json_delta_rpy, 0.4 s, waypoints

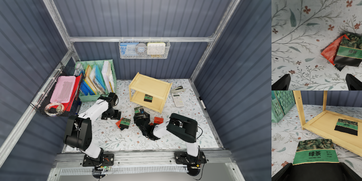R 305 16 67, 93 16 -33, 17 -99 0, 75. L 257 230 88, 0 1 -100, -7 -100 -1, 87. Camera -122 59 881, 64 -1 -77, -2 -100 0

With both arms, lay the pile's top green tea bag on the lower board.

{"right": {"position": {"x": 114.5, "y": -12.0, "z": -18.6}, "rotation": {"roll": -2.3, "pitch": 2.3, "yaw": -14.8}, "grip": 0.79}, "left": {"position": {"x": -5.8, "y": 8.3, "z": -7.8}, "rotation": {"roll": -0.5, "pitch": 0.7, "yaw": -3.5}, "grip": 1.00}}
